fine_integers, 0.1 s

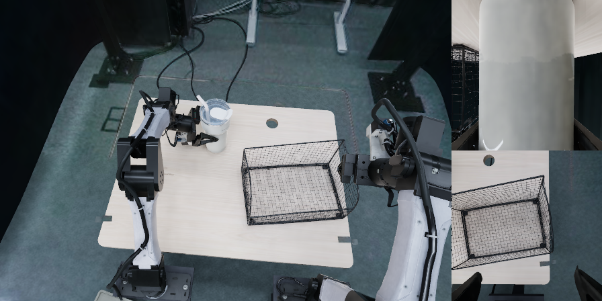R 275 -275 306, 45 2 -89, 0 -100 -2, 92. L 494 109 104, 15 -90 -40, 98 18 -2, 83. Camera -34 32 910, 48 3 -87, 8 -100 1
27489,-27454,30562,-30347,64,-7298,9180,49362,10934,10427,13423,16199,-8957,8285

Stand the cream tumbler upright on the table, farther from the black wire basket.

27496,-27453,30571,-30345,62,-7305,9180,49816,12367,13398,13160,16309,-8691,4218
